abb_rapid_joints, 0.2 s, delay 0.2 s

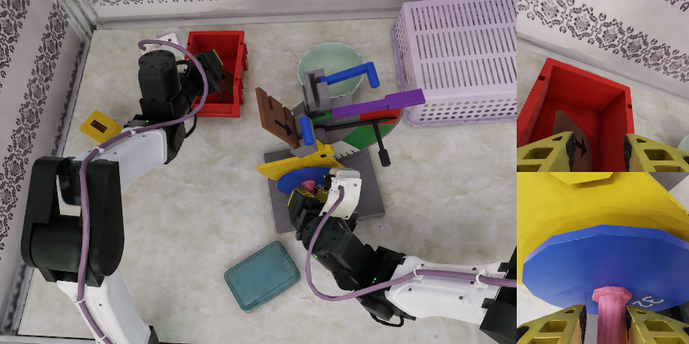R joints 61 106 44 33 32 48, 296 46 86, 83 39 -40, 17 -86 -48, 25. L joints -5 113 65 26 6 -26, 551 249 128, 91 -16 -39, 2 -91 42, 32. Camera -2 15 853, 40 14 -91, 6 -99 -13
T_ROB_R: MoveAbsJ [61.1,106.0,44.0,33.5,32.5,47.9], vmax, fine, tool0;
T_ROB_R: g_MoveTo 24.7;
T_ROB_L: MoveAbsJ [-4.6,112.9,64.8,25.8,5.8,-25.6], vmax, fine, tool0;
T_ROB_L: g_MoveTo 32.0;

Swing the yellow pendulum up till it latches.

T_ROB_R: MoveAbsJ [63.1,105.9,46.9,32.8,31.2,54.0], vmax, fine, tool0;
T_ROB_R: g_MoveTo 24.5;
T_ROB_L: MoveAbsJ [-5.1,104.6,65.4,19.5,5.6,-25.5], vmax, fine, tool0;
